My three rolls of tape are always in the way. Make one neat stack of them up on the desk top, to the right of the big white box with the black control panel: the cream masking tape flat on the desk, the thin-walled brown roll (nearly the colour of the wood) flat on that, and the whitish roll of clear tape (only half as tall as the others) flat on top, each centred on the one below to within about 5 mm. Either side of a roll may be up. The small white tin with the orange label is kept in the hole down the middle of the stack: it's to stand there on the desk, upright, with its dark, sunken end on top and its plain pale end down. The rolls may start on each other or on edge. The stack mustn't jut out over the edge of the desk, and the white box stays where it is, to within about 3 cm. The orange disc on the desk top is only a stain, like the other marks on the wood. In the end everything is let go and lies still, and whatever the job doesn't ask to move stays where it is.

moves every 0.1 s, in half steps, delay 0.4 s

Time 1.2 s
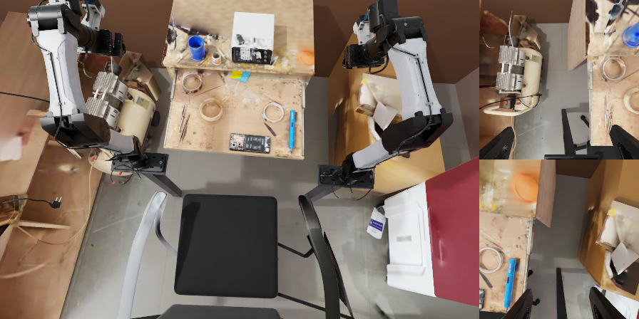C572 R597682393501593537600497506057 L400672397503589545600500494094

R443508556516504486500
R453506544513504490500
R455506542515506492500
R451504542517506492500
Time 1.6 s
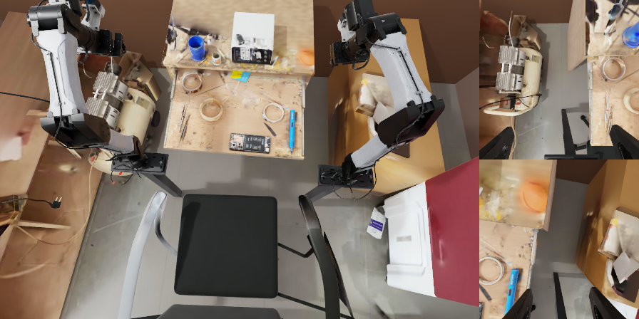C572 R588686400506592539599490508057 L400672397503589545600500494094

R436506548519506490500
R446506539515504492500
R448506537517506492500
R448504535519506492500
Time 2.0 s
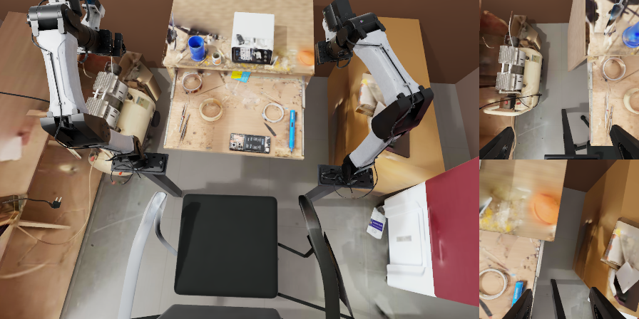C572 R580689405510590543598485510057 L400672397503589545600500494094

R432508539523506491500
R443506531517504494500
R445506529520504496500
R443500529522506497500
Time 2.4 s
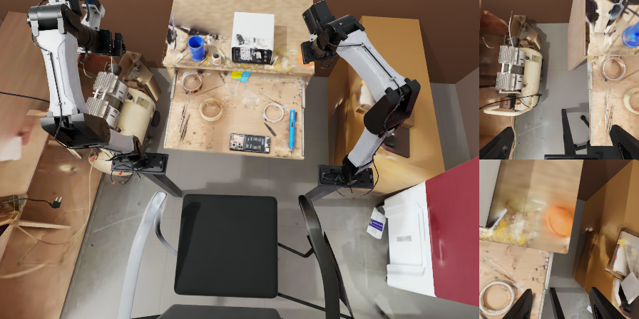C572 R570692409512588547597481511057 L400672397503589545600500494094

R428504533526506497500
R441504526520504497500
R438506522520504497500
R438504522522506497500
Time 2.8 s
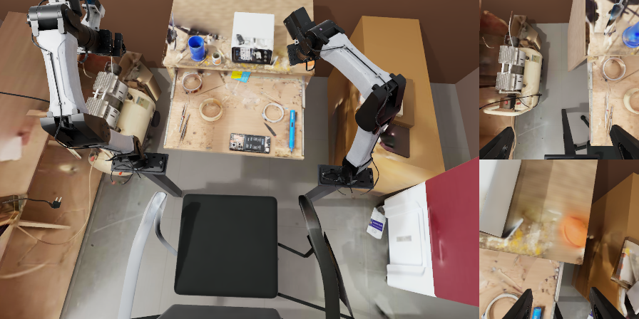C572 R559695413514583553596476511057 L400672397503589545600500494094

R422506524526506499500
R440504518520506499500
R439506514520504499500
R438502516524506501500
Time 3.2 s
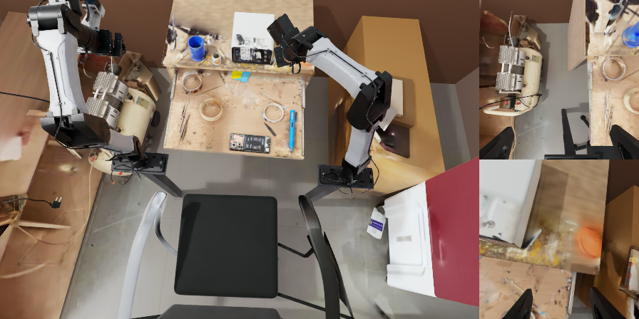C572 R549698415515579560596474511057 L400672397503589545600500494094

R423504516529506502500
R439504512522506501500
R436506506523504503500
R435504508525506505500
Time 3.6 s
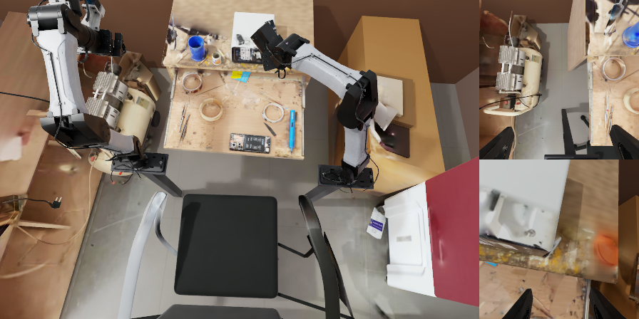C572 R539702416514575564595472512057 L400672397503589545600500494094

R422504508527506507500
R438504506523506505500
R438508502523504505500
R438506502525506507500
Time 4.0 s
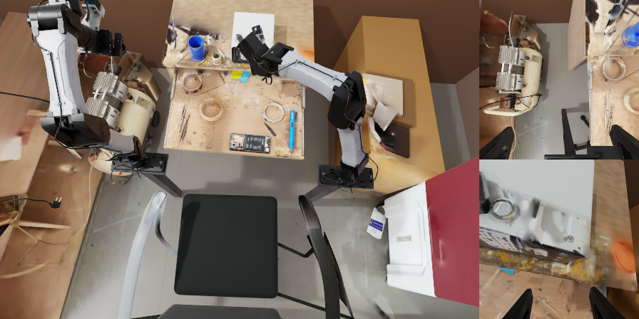C572 R528705416513570571595471511057 L400672397503589545600500494094

R424510502528506511500
R437508500521506509500
R435508496522504511500
R435504498524506513500
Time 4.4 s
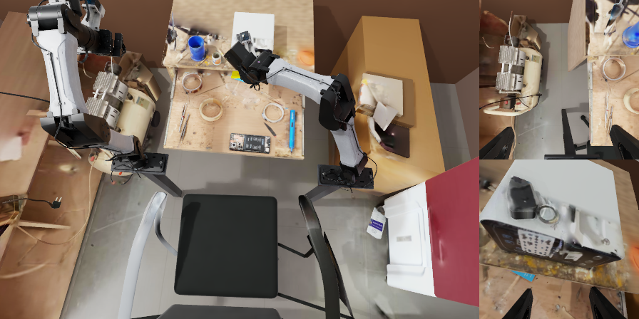C572 R517708416511563577596472509057 L400672397503589545600500494094

R421508500528506517500
R439508498524506511500
R439512498522506513500
R444506505522506517500
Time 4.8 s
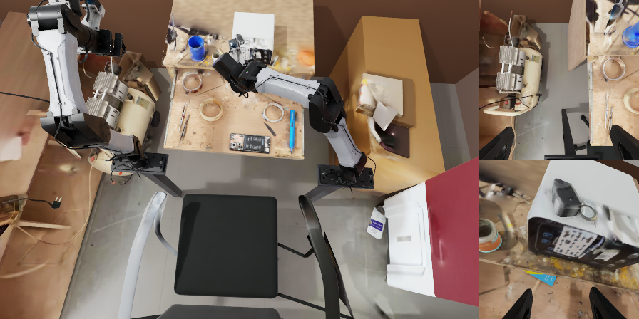C572 R506711414508557582596475508057 L400672397503589545600500494094

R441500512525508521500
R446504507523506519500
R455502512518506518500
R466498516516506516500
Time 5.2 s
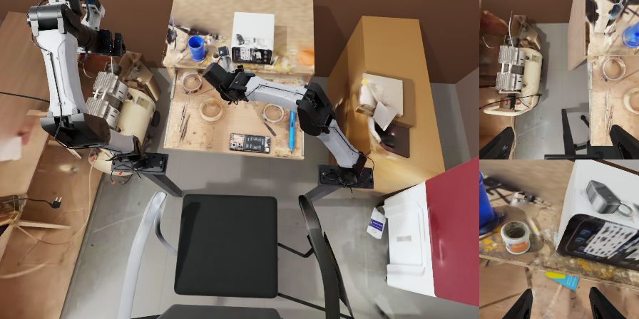C572 R496715413504550587597479507057 L400672397503589545600500494094

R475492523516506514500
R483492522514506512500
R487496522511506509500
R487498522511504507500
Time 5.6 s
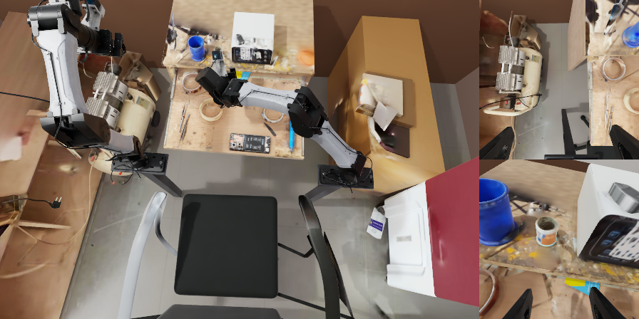C572 R488717414501543590599486506057 L400672397503589545600500494094

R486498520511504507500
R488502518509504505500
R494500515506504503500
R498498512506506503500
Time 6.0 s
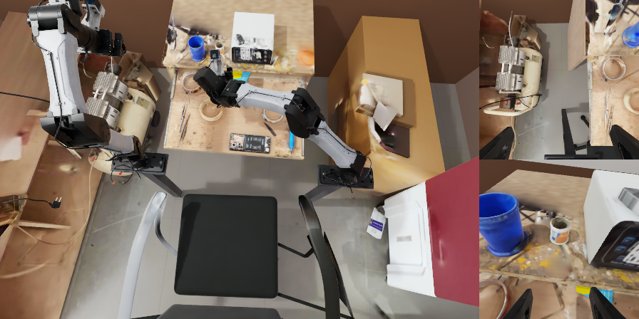C572 R484717416498539592600493505057 L400672397503589545600500494094

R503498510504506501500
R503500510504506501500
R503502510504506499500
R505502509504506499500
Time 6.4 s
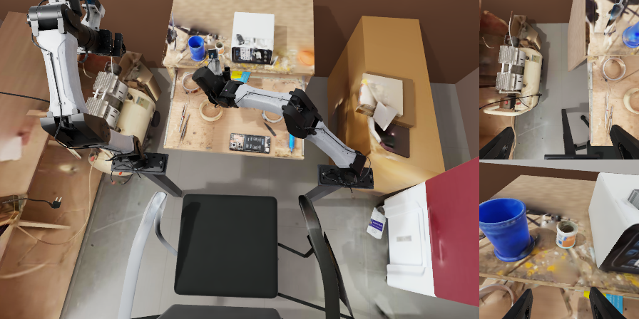C572 R482717417497537593600495506057 L400672397503589545600500494094

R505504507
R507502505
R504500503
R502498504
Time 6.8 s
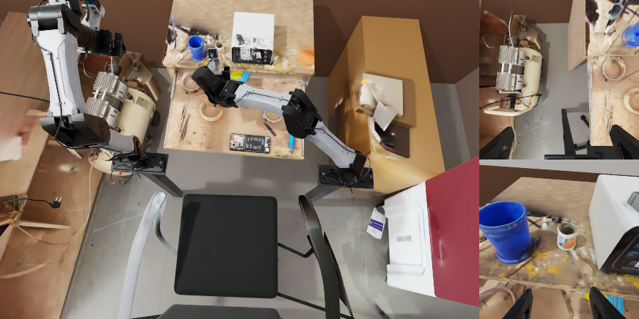C572 R482716418497537593600496505057 L400672397503589545600500494094

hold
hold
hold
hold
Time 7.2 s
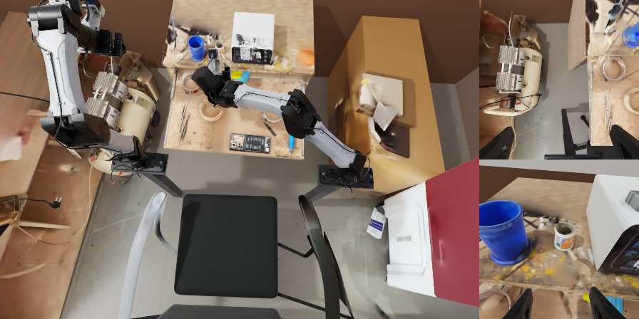C572 R482717418499535593600495503057 L400672397503589545600500494094

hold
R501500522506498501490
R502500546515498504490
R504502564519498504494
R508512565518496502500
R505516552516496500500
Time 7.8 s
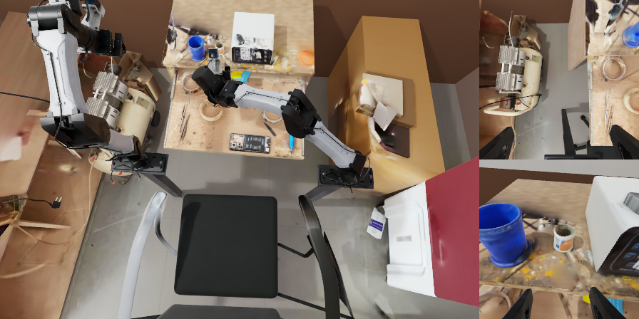C572 R482717419499535594600496503055 L400672397503589545600500494094

R495510537514492500500
R487506524512490502500
R486504518510490503500
R488506518508492501500
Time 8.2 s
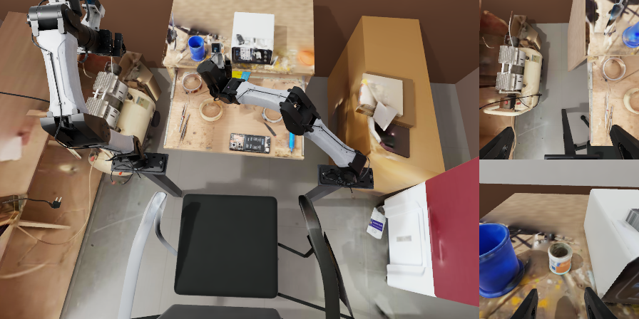C572 R484717429500526596600498500047 L400672397503589545600500494094

R490510517504492499500
R492510517502492500500
R490504517502492500500
R488496516502492502500
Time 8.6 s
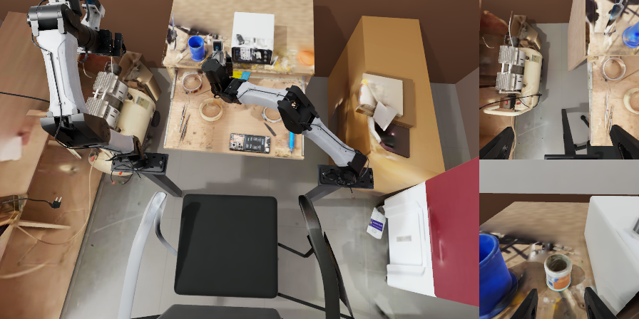C572 R485717433499519598600500501047 L400672397503589545600500494094

R487494510502492502500
R486498504500492502500
R486500500500492500500
R486502500500492500500
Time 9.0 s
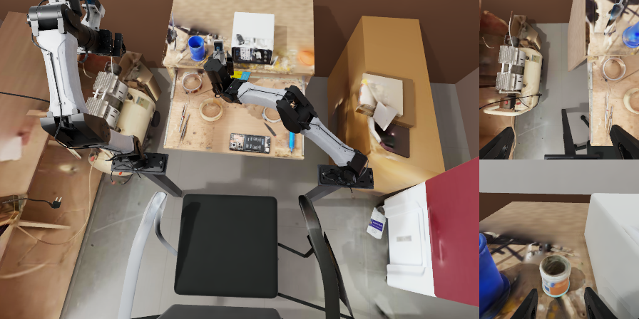C572 R485719436499518598600499501047 L400672397503589545600500494094

R488502500500492500500
R488502500498492500500
R490500499498494500500
R494502499
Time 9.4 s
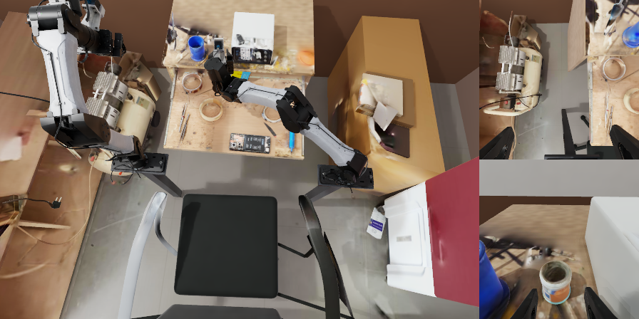C572 R485719437499517599600500501047 L400672397503589545600500494094

R496500499
hold
hold
hold
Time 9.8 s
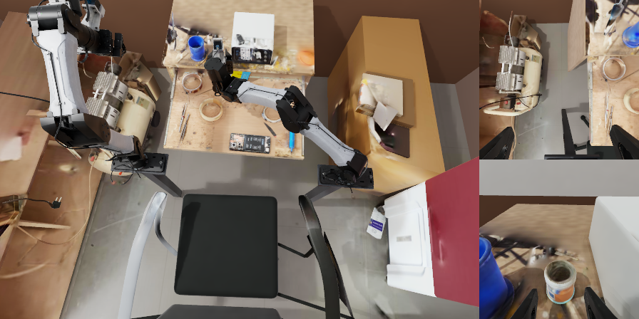C572 R484719437497517598600500503047 L400672397503589545600500494094

hold
hold
hold
hold
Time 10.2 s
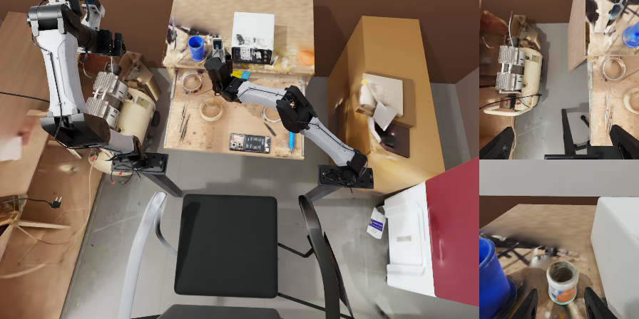C572 R484718437496517598600500504047 L400672397503589545600500494094

hold
R499502506
R500504514
R499506520
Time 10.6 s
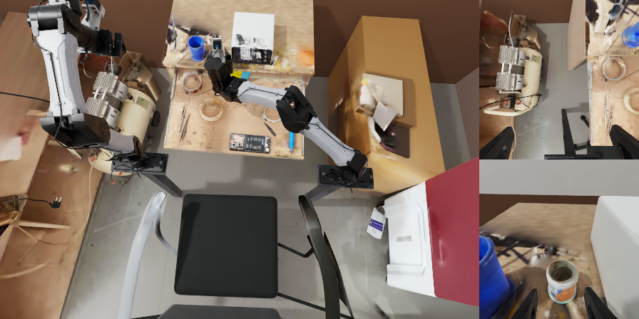C572 R484719437496518598600499504047 L400672397503589545600500494094

R503510524
R503512524
R503512522
R502510518
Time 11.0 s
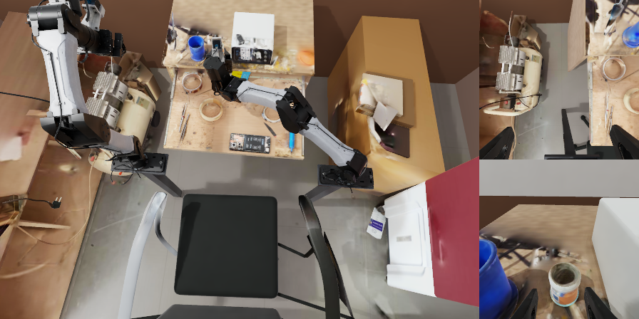C572 R483718438496517598600501504047 L400672397503589545600500494094

R502510516
R502510516
R502510516
R502510512
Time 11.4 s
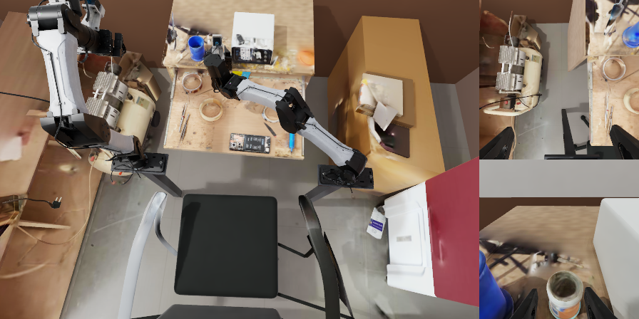C572 R483719441496517598600501503047 L400672397503589545600500494094

R503510506
R502510502
R500508502
R502508502
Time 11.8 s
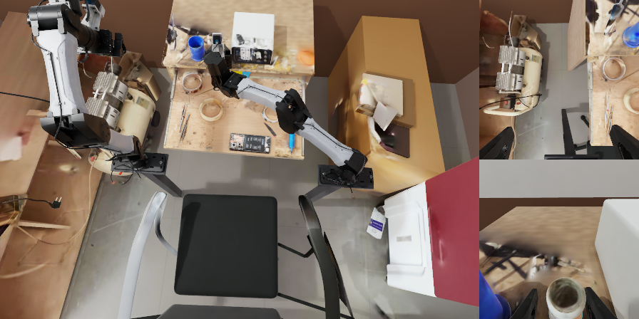C572 R483719444496517598600502504047 L400672397503589545600500494094

R502506502
R502506502
R502506502
R502504502
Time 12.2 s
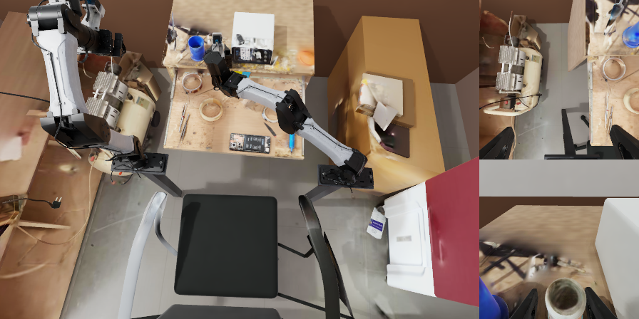C572 R483719444496517598600501504047 L400672397503589545600500494094

R500504500
R500504500
hold
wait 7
R500496500
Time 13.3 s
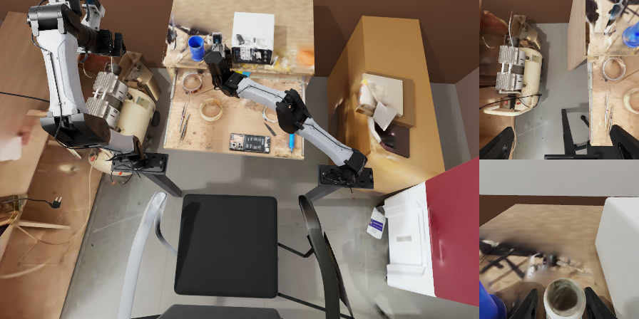C572 R483720444496518598600500504047 L400672397503589545600500494094

R500494500
R500496498502500502460
R500496500502500502460
R500496500502500502466
R500496498500500500466
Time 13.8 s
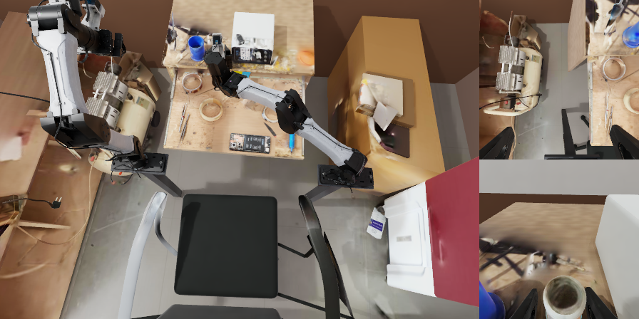C572 R483721444496518598600499504047 L400672397503589545600500494094

R500496500500500500466
R502450498505500505490
R502406498509500511490
R499392494510500513490
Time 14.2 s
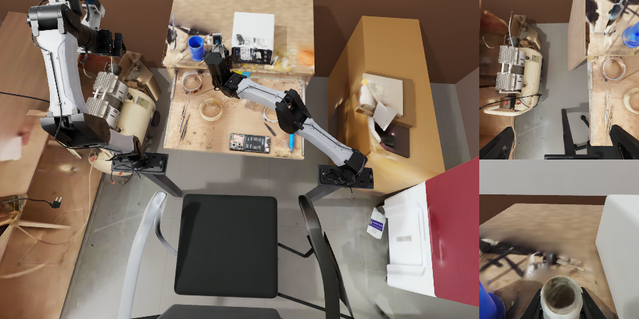C572 R483721444496518598600500504035 L400672397503589545600500494094

R497378490512500513490
R495362474516504518490
R497346460519510524490
R510326448522516531490
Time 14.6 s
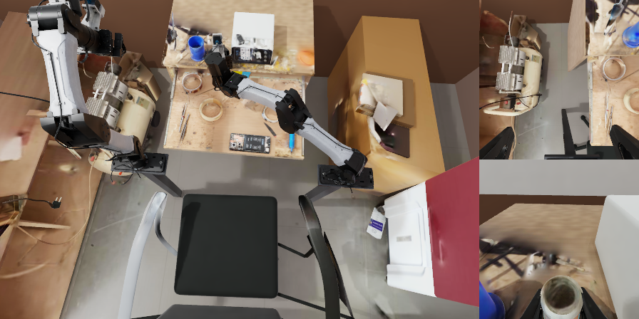C572 R483721444496518598600500504035 L400672397503589545600500494094

R506350453520512530490
R514344448523514535490
R546338464525514541490
R578332476526514545490
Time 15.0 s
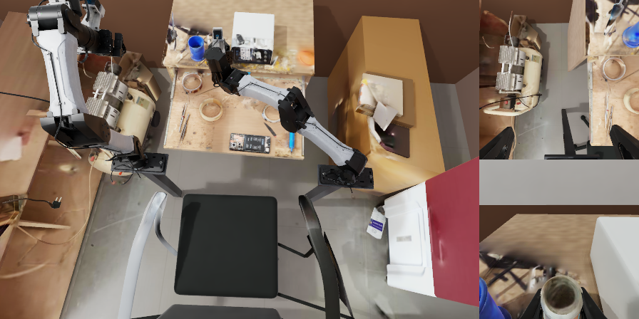C572 R484710443498514599600502502035 L400672397503589545600500494094

R569352485523510539490
R568358495525504539490
R578380508523500535490
R591406515519496526490
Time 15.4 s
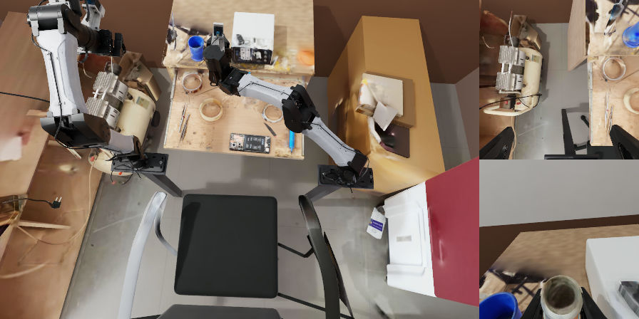C572 R485697436501508600600509499035 L400672397503589545600500494094

R566414514517496524490
R564412508519492522490
R565418502521488520490
R579430500518484514490
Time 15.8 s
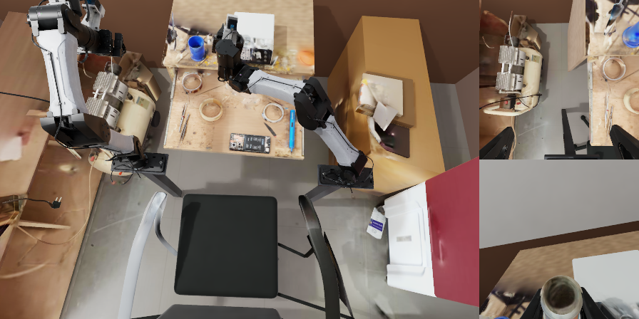C572 R496685435503502600598519497035 L400672397503589545600500494094

R557424501518486516490
R563426504520488514490
R564434498519486510490
R576450492519482504490
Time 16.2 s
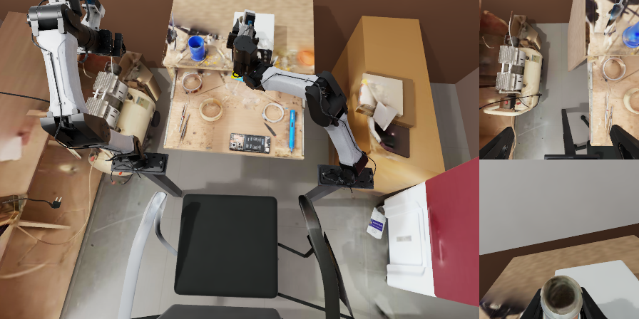C572 R508683438501499600597522499035 L400672397503589545600500494094

R556444495519486506490
R556444493519486508490
R555450487519484506490
R568464481516482500490
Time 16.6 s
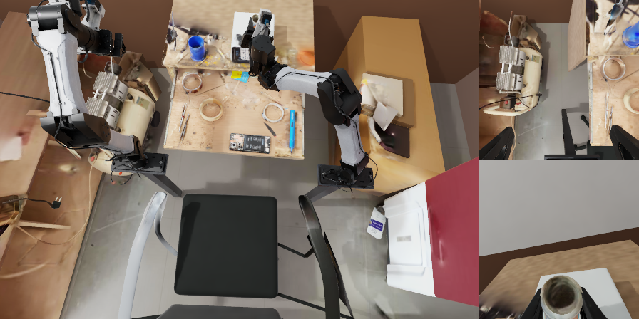C572 R520683439497498600597522503035 L400672397503589545600500494094

R551454488516486502490
R553456489516488502490
R550464484516486500490
R560482476514484496490
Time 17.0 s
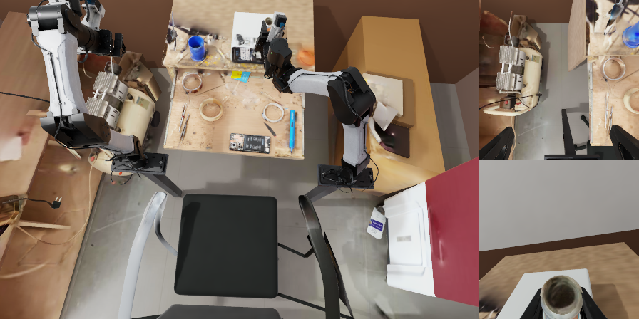C572 R531686439492497600598519508035 L400672397503589545600500494094

R546472484514488498490
R543474487514488498490
R538478485512488498490
R548494482509488495490
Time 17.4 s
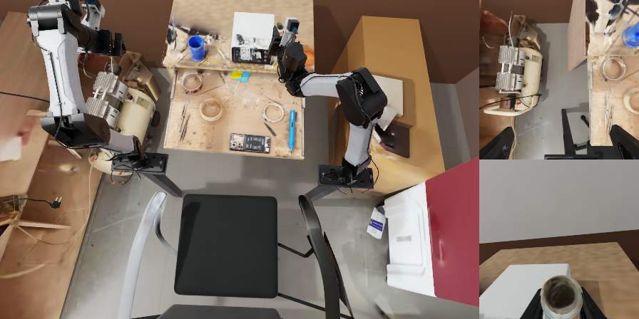C572 R540689438489497599598516512035 L400672397503589545600500494094

R541482489512490497490
R530488494510492497490
R518492498508492497490
R520508499503492496490
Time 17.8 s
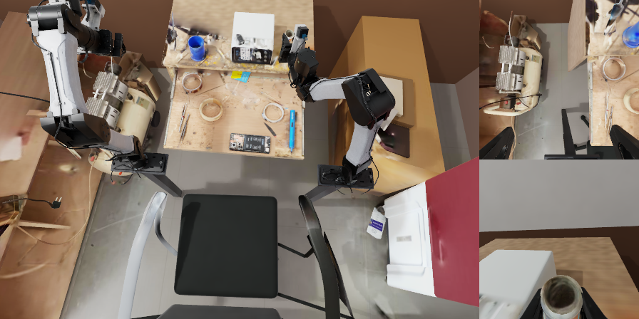C572 R551697436485501599598510515035 L400672397503589545600500494094

R527524503499494492490
R525536507495496493490
R517542510495498493490
R509542511493498493490
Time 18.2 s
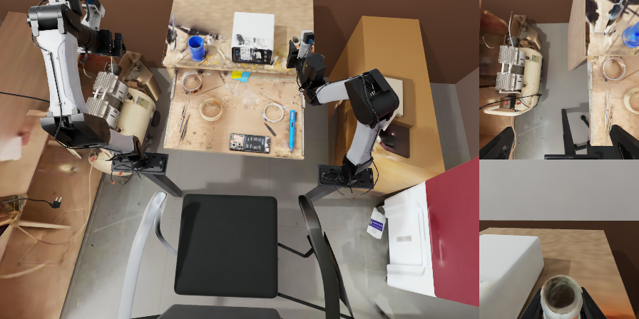C572 R558703435483505598598506517035 L400672397503589545600500494094

R505534509495498495490
R503514508
R501512506500498498490
R499512506
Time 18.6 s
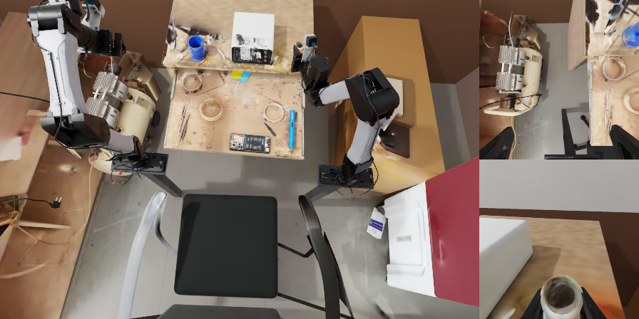C572 R563711435483512598599502517035 L400672397503589545600500494094

R499514506500498500490
R499512506500498500490
R499502506
R499502506502498502490
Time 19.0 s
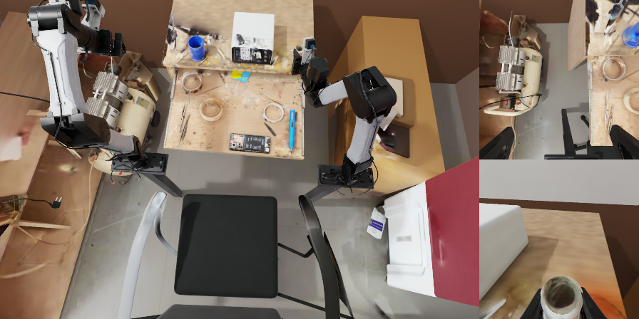C572 R564716436483515597599500517035 L400672397503589545600500494094

R497504506
R497502506502498502490
R497496506
R497494506
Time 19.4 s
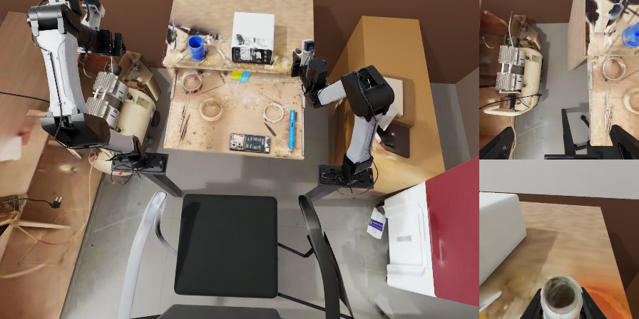C572 R564719436483518597599499517035 L400672397503589545600500494094

R497494506
R497494506
R497494506
R497494506
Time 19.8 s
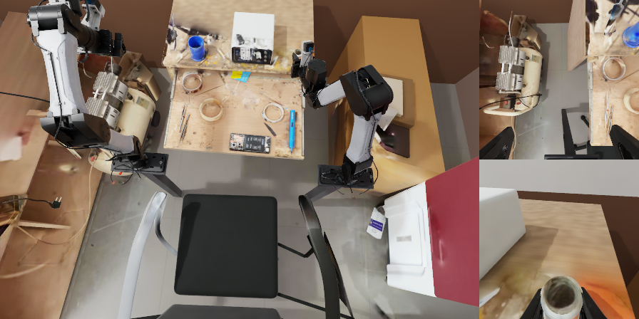C572 R564721436483519597599499517035 L400672397503589545600500494094

R499494504
R499494504
R499494504
R499494504
R498494502
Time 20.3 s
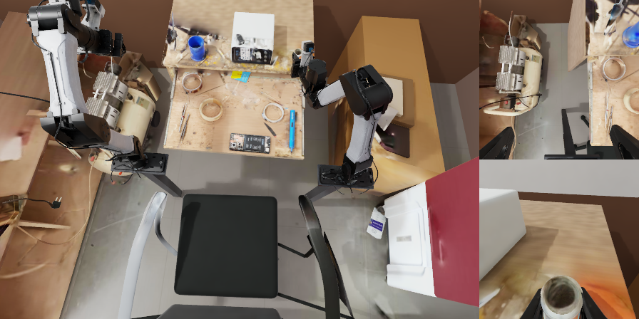C572 R564721436483518597598499518035 L400672397503589545600500494094

R500494502
R500496500
R500496500
R500496500
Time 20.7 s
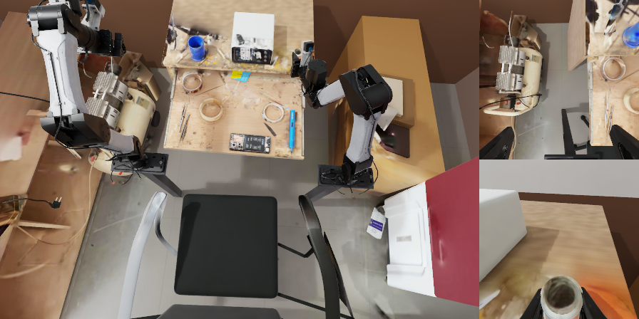C572 R564721436482518597598499518035 L400672397503589545600500494094

R500496500
R500496500
hold
R500496500
hold
R500496500
hold
R500496500500502500516
R500496500500500500516
R500498500500500500514
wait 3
R500474498504500501500
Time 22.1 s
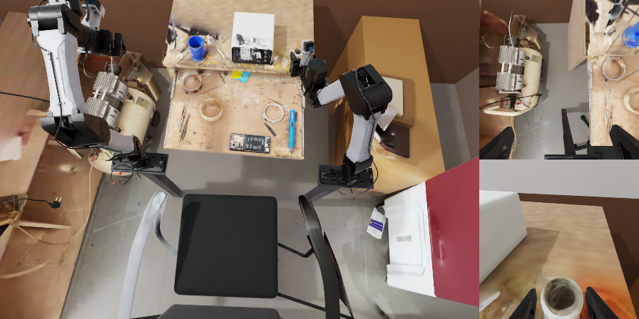C572 R564720437482517597598500518050 L400672397503589545600500494094

R500452498509500505500
R499442492511500505500
R496442484511500505500
R499454474508500503500
R506464467506500499500
R489478445499494494500
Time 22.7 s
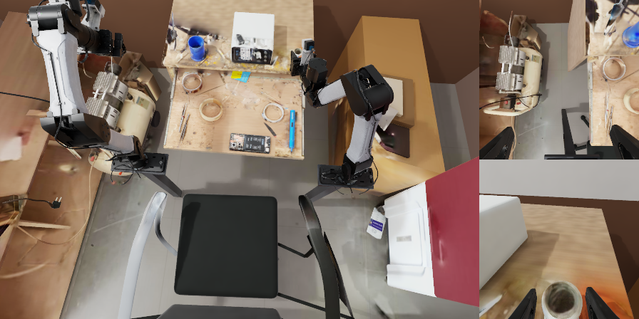C572 R564717437482516597598500518050 L400672397503589545600500494094

R471484429495488491500
R470494441495490491500
R454512453488486487500
R443532463482484484500
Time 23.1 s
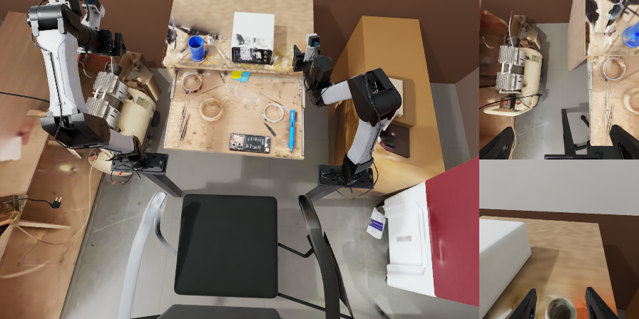C572 R564708434482509598598501518050 L400672397503589545600500494094

R426542457476480483500
R423538461476480483500
R428534471476482485500
R433536478478484485500
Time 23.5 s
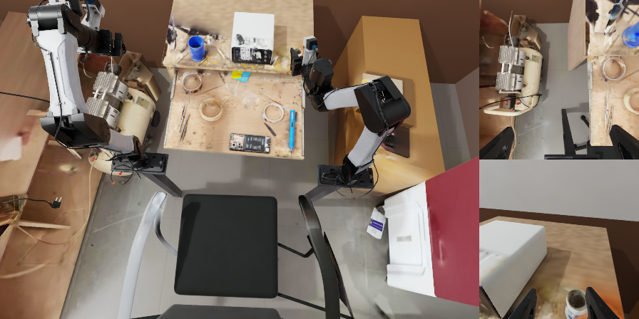C572 R558704426475510596597499525050 L400672397503589545600500494094

R434544476476484485500
R430552471474482483500
R423560467471480481500
R419570466469480480500
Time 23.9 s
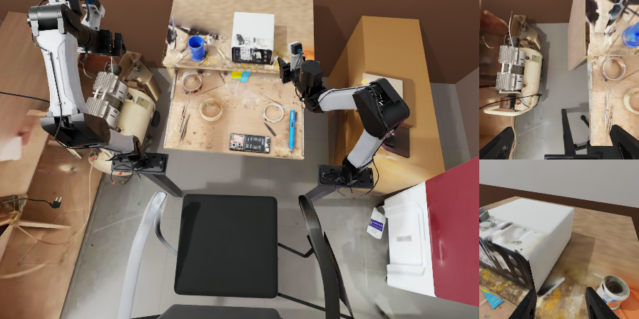C572 R546708421466523591593495536050 L400672397503589545600500494094

R438568472472484483500
R439564465472484483500
R437558462472484483500
R420552456470480484500
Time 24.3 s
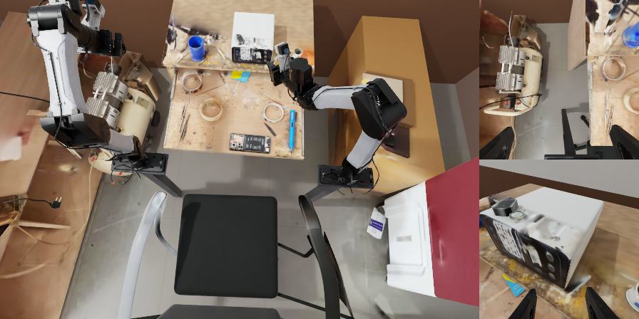C572 R535710418460532586589493544050 L400672397503589545600500494094

R439548463476484487500
R444554459474484485500
R446560452472484483500
R429558447469482482500
